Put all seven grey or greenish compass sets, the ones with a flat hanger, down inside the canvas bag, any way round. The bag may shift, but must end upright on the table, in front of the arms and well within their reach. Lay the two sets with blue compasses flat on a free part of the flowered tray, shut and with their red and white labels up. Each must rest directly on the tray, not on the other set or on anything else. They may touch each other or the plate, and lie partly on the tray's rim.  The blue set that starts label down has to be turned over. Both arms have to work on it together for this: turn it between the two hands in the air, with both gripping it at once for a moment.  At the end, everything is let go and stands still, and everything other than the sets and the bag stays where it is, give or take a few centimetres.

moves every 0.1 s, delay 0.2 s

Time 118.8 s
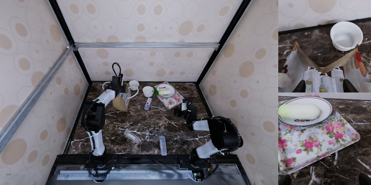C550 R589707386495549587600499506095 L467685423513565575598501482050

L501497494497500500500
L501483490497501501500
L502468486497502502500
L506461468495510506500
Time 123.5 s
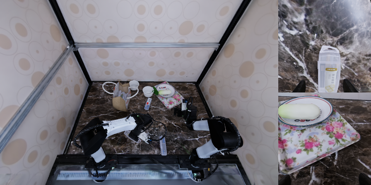C550 R589707386495549587600499506095 L500711323500600501446500416050

L498501498
L498500498
L498500498
L498500498
L498500498
L498500498
L498500498
L500506495499501501524
L502513493499503500524
L503519493500503500514
L504520497
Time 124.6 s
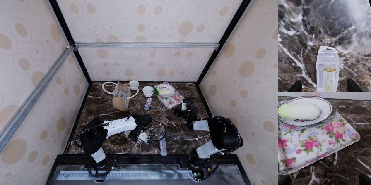C550 R589707386495549587600499506095 L500711322498600500446499416067

L507517501
L507513503502500497500
L507510503501500497500
L506508503
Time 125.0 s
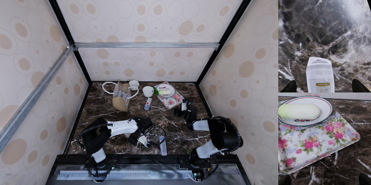C550 R589707386495549587600499506095 L499718320497600499444497417074

L506508503
L505509502
L504510502
L503507501
